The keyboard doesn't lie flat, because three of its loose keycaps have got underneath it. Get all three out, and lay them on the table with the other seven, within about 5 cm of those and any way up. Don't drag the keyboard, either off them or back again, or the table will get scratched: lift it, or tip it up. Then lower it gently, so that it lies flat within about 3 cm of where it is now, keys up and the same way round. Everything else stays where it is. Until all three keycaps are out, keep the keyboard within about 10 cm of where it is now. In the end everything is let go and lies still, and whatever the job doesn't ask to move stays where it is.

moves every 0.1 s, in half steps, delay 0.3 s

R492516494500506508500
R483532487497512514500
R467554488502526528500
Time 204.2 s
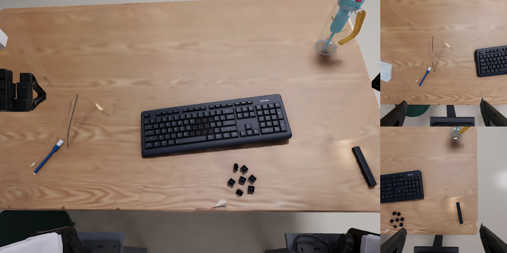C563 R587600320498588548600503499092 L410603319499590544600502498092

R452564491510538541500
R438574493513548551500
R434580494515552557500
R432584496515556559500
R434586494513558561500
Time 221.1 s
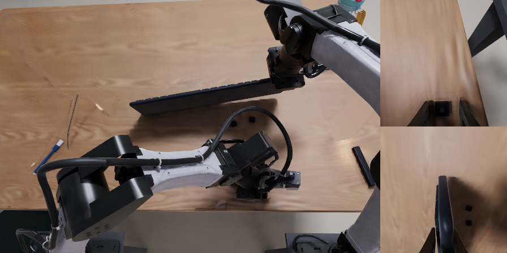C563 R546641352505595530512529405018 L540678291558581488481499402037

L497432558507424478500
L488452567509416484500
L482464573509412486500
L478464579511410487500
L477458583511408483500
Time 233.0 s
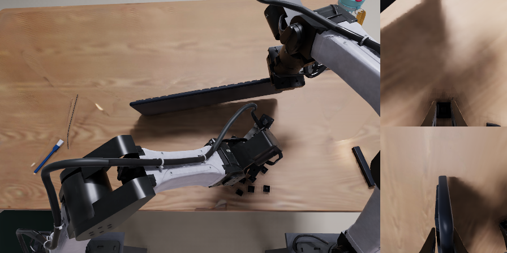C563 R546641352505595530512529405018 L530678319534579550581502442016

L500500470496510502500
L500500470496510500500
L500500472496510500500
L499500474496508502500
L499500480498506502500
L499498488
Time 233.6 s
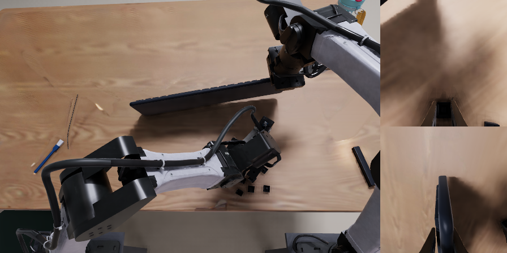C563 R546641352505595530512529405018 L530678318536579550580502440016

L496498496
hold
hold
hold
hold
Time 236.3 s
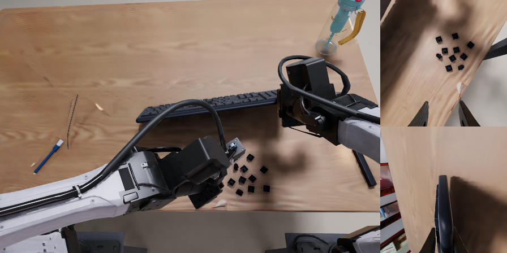C563 R550650341496574567508567426018 L503649292543586527552501414036

R498554460518498495500 L506496506
R498554462516498495500 L506496506
R498550468516498495500 L506496506
R498546472514496497500 L506496506
R497540480510498499500 L506496506
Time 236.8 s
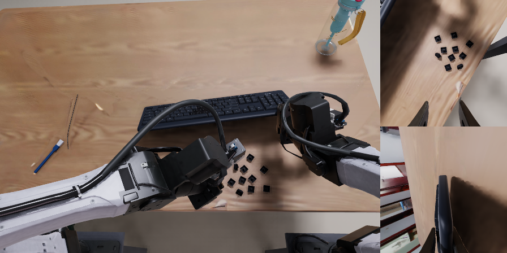C563 R550656337495558581506581442018 L503649292543586526551501414036

R493536484506498500500 L506496506
R491532485 L506496506
R491530485494496500500 L504498504
R491530485492496500500
R491530485492496500500
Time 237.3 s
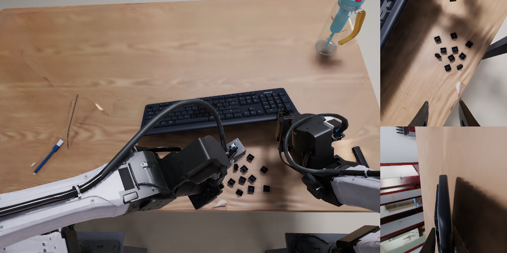C563 R551657336495546589506589454018 L504648293543586527551501414036

R491530485492496500500
R491530485492496500500
R491528485494496500500
R493524488494496498500
R495518490494496498500
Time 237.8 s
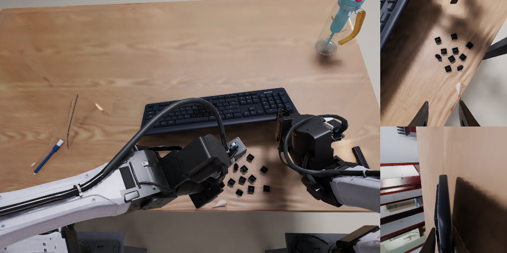C563 R550658336495546589505589454018 L504648293543586527551501414036

R494512494496496498500
R496508494496496496500
R496508496
R498504498
R498504498
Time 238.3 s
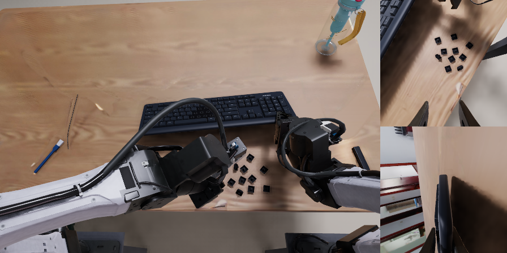C563 R550660334494547588504588453018 L504648293543586527551501414036

R498504498
hold
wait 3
R500510500498498500529
R502520500498498502529
R502528496496502504515
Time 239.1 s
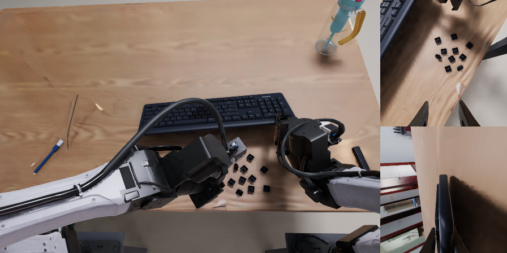C563 R550660334494548587505588452018 L504648293543586527551501414036

R506528494498504504500
R506528494498506506500
R506530494498506506500
R506526496498506506500
R506520500500506508500
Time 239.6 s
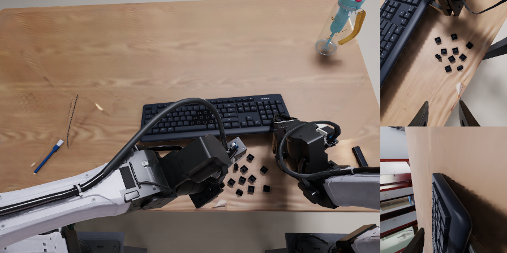C563 R549666333492551585509586449046 L504648293543586527551501414036

R504508504497508510500
R504502506495508510500
R504494500491508510500
R504488498491510510500
R505490488491510510500
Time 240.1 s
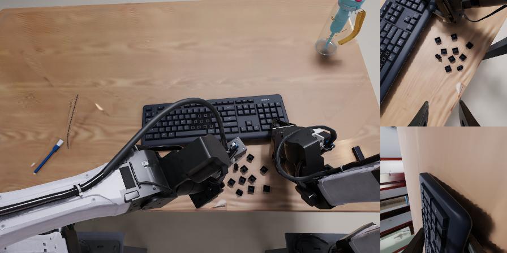C563 R549672331492555583510583446046 L504648293543586527551501414036

R505490482491510510500
R505488478495508510500
R505486476501510510500
R506470470503510512500
R510462463501512512500
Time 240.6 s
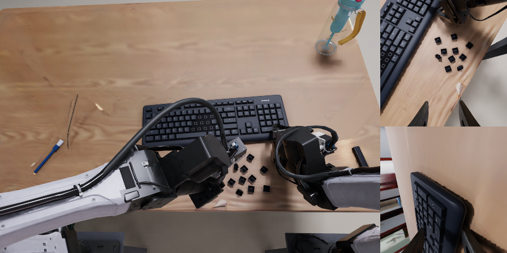C563 R549672327492562578511578439045 L504648293543586527551501414036

R514442465505514512500
R516436467505516510500
R522450469502516506500
R523460477500518504500
R516468497504516504500
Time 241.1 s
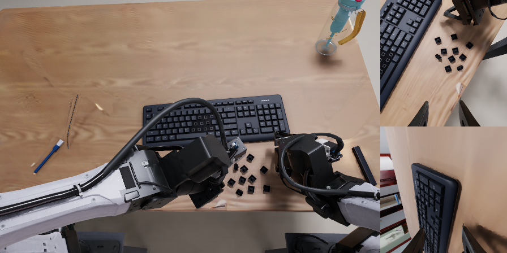C563 R549666318489564576512577437045 L504648293543586527551501414036

R509468513510516509500
R507468520510516509500
R507470518510516509500
R507470518510516509500
R505472518510514509500
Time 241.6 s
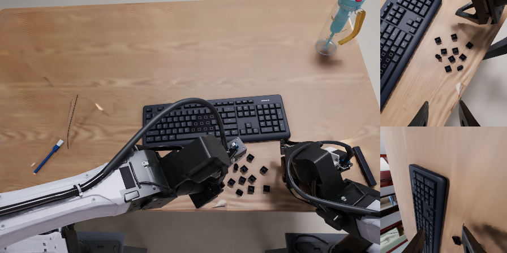C563 R551664313491567574513574434045 L504648293543586527551501414036

R505476516508512506500
R505486510504508504500
R504492506502506502500
R502498502
hold
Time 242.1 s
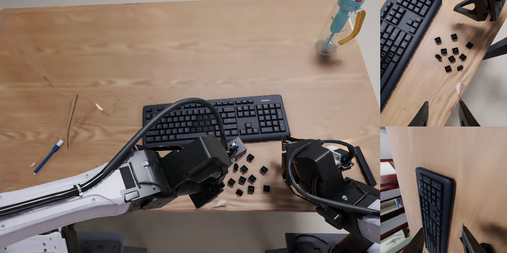C563 R551661315493564576508577436045 L504648293543586527551501414036

hold
hold
hold
hold
hold
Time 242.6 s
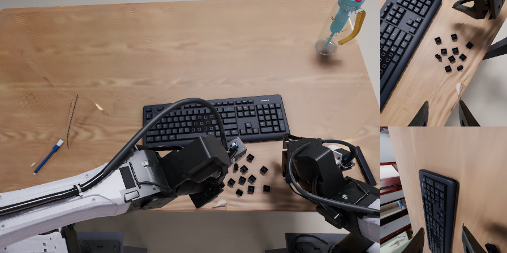C563 R551661315494564577506577437045 L504648293543586527551501414036

hold
hold
hold
hold
hold
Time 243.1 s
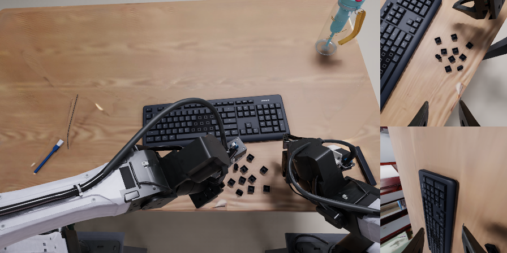C563 R551661315494564577506577436045 L504648293543586527551501414036

hold
hold
hold
hold
hold
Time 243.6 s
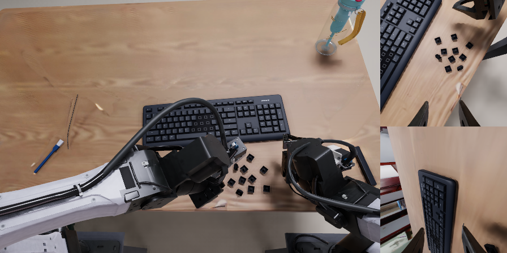C563 R551661315494564577506577436045 L504648293543586527551501414036

done
